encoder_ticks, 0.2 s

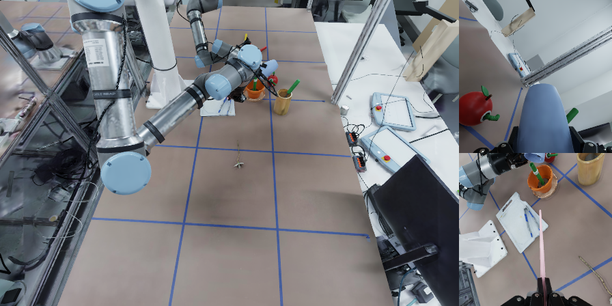R joints 59 -84 124 -92 153 -3, 370 -337 302, -23 39 -89, 73 -53 -42, 7. L joints -18 -127 -74 -165 -40 261, 550 60 164, 92 -31 -24, 4 -54 84, 75. Camera 410 -1123 1006, -3 57 -82, 100 5 0
2719,1094,3460,1004,3786,2010,7,1844,608,1210,168,1598,5021,75

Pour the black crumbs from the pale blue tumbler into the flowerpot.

2719,1094,3460,1004,3786,2010,0,1853,594,1222,143,1617,5186,60
